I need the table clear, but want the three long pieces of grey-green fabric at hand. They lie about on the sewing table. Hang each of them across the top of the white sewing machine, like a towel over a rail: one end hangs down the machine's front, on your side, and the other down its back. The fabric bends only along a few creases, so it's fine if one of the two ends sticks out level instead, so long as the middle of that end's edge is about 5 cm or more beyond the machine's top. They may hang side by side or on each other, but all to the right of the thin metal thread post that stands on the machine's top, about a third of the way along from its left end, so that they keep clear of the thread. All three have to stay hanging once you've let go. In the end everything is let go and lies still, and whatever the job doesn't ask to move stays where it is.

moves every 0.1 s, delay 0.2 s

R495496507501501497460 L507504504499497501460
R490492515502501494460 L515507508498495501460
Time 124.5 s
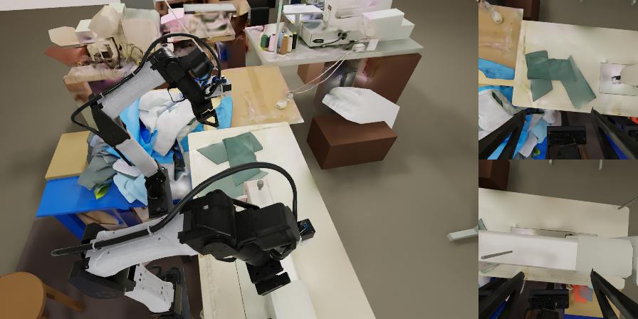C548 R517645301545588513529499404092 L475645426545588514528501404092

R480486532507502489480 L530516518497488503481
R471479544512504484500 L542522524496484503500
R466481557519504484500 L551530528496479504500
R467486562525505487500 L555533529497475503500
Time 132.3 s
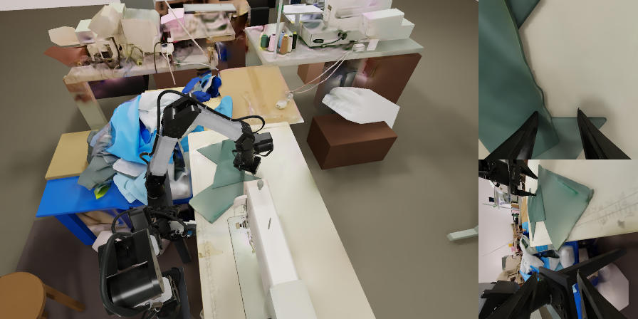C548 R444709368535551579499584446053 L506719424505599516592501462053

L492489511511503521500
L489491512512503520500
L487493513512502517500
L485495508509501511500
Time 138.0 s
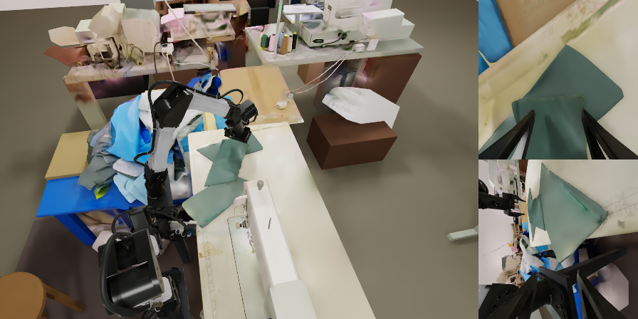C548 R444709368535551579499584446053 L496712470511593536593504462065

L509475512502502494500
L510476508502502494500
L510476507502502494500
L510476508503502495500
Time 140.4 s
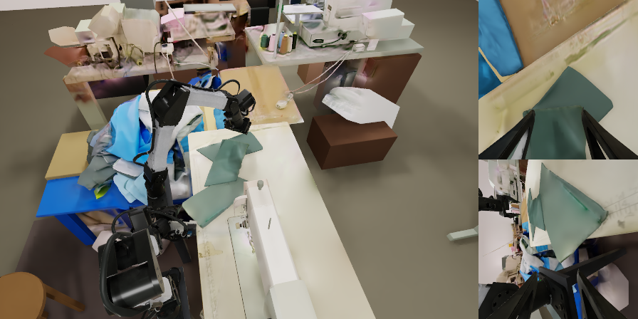C548 R443709369535550579498585447053 L498706474516591538592500462065

R506517512505510501500 L499502500
R508516514505511501500 L499502500
R509513518505510501500 L499502499
R510507521505509501500 L499502499
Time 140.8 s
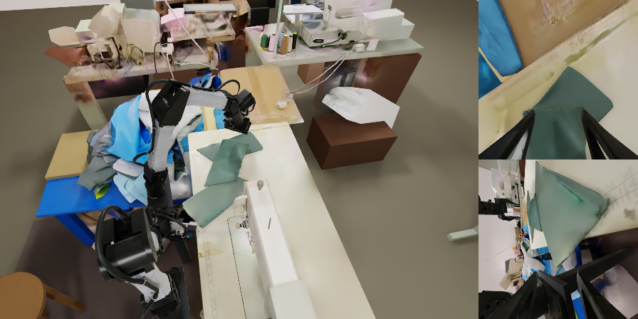C548 R443715371538548579494586450053 L498706474516591538592500462065

R512505521504507501500 L499502499
R514503520503505500500 L499502500
R513502519502503500500 L499502500
R508501515501501500460 L499502500
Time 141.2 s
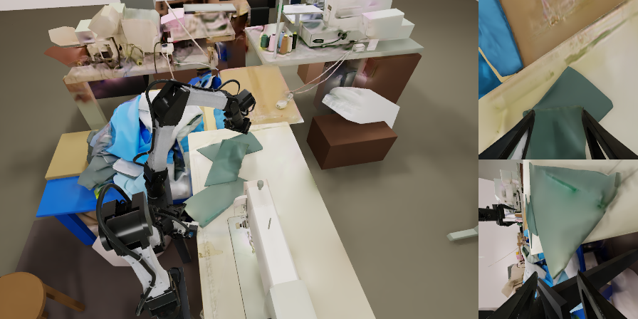C548 R445719377543546578490588454053 L498706474516591538592500462065

R504499510500500499460 L499502500
R501498508500500499467 L499502499
R502497507501500499485 L499502500
R502501504499499499490 L499502499
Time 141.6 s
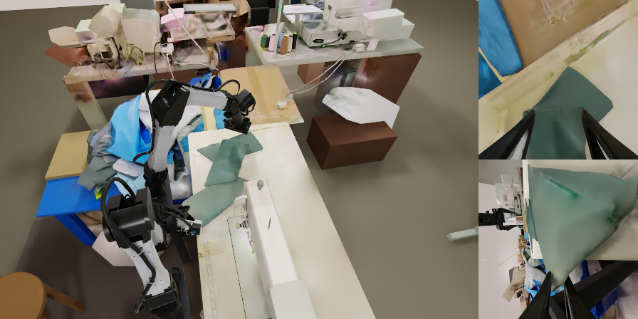C548 R448719380545545578488589456013 L498705474516591538592500462065

R502506500496499499493 L499502499
R501506500497499500493 L499502500
R501504501498499500493 L499502499
R500494500500499499493 L499502499
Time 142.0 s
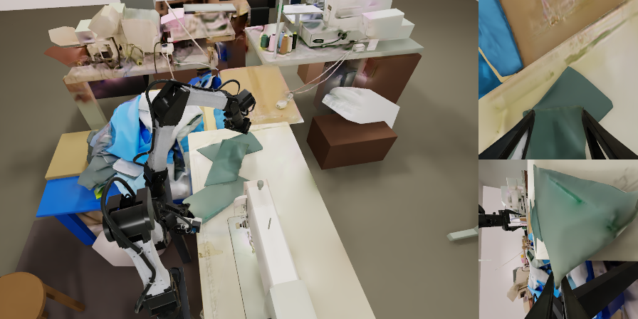C548 R448718381546543578488590458008 L498705474516591538592500462065

R500484499502499498493 L499502499
R500468499506499498493 L499502499
R500454500510499499493
R504449494510498499495
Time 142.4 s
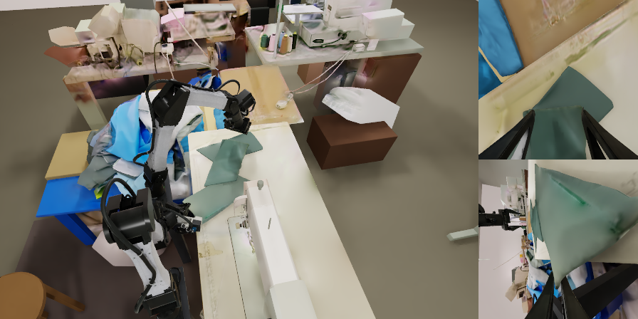C548 R448714382545542579490590458006 L498706474516591538592500462065

R509448488509498499500
R514438491512499500500 L500509500500498501481
R517435493513500500500 L499517501500495501481
R520430501515502499497 L498527500499492501490
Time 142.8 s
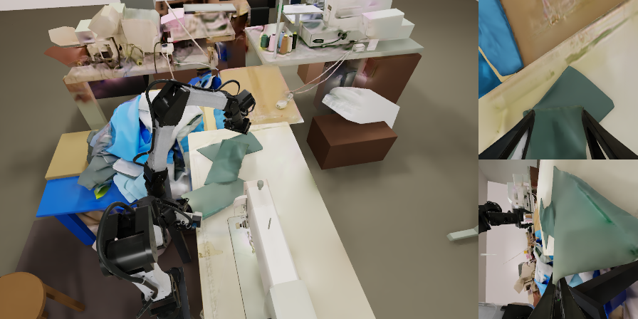C548 R450703379542538582492592461004 L498706474516591538592500462061

R522424508515503499497 L497533499498490501500
R520423512516504499497 L497528499499492501500
R517421512517503499497 L497522499499494501500
R513435507515503499497 L499516498500496500500
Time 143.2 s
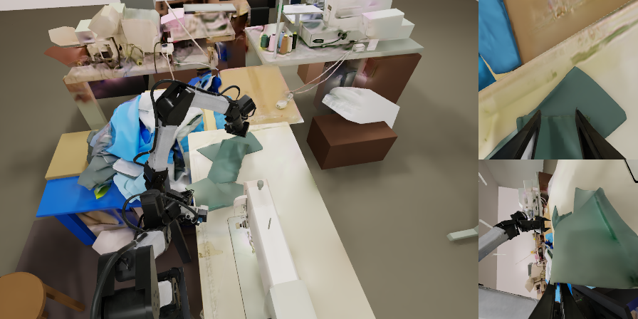C548 R457686379544532584491595469004 L497713475513591539595501468047

R510446504512503499497 L500514498
R506460502510502500497 L500511497
R504467501509502500497 L500508497
R502472500509502500497 L501505497
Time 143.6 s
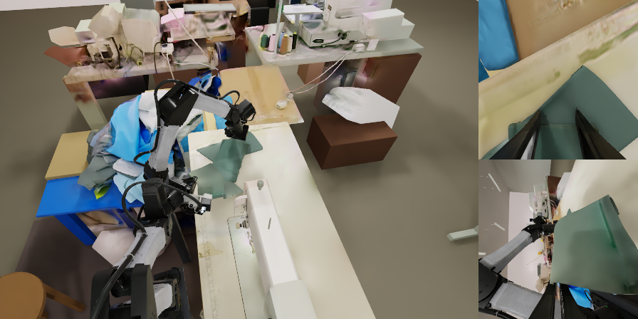C548 R461673381546526585492597476004 L497718476511591540596500472047

R502472500509502500497 L501505497
R502472500509502500497 L501505497
R502472500509502500497 L501505497
R502476500508502500497 L501505497
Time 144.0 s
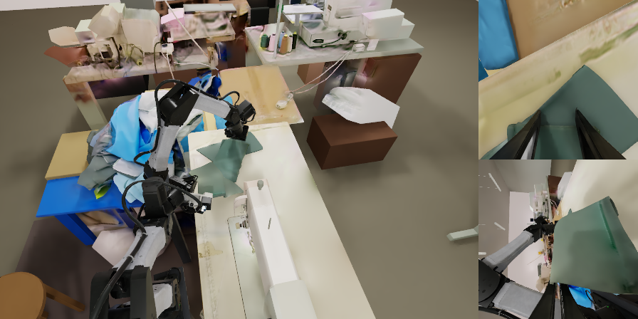C548 R461672381545525586492597476004 L496718476511591540596500472047

R502485500505502500497 L501505497
R502494499 L500504498
R501498499 L500504498
L500504498
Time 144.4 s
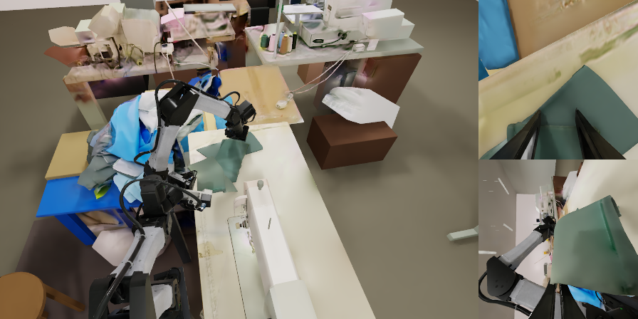C548 R461666381546520586491598483004 L497718476511591541596501473047

L500504498
L500504498
L500504498
L500504498
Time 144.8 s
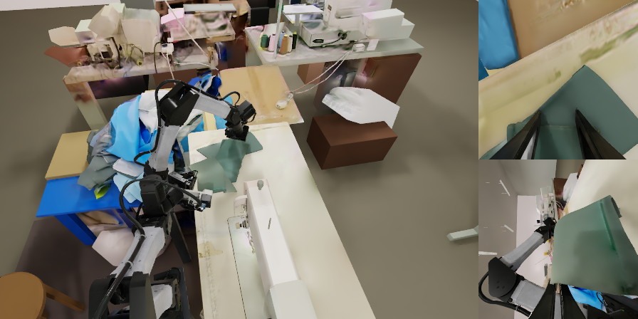C548 R462666381547519586491598483004 L497719476511591541596501473047

L500503498
L500503498
L500503498
L500503498
L500503498
L500503498
L500503498
R502491504501499500497 L499501495
R503483508502499499497 L498498491
R508465515504497497497 L497497487500501500500
R514456519503496494497 L496497483500502500500
R524449522500496491497 L495497478499503500500
R531448523497495488497 L494497477498504500500
